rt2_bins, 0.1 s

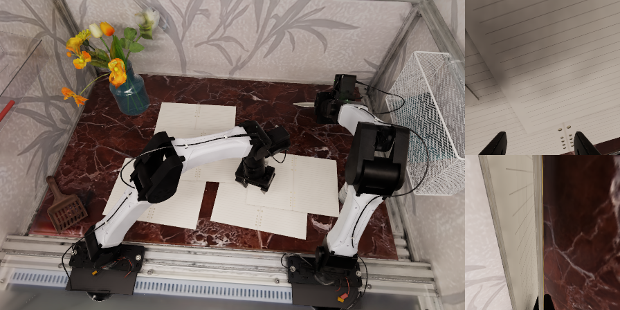R 530 -314 107, 70 11 -70, -70 -4 -71, 2. L 229 -107 54, -10 -13 -99, -35 -92 15, 58. Camera -162 -43 860, 53 2 -85, 6 -100 2

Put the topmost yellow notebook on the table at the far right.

0 129 127 126 128 130 126 255 128 128 128 128 128 128 96
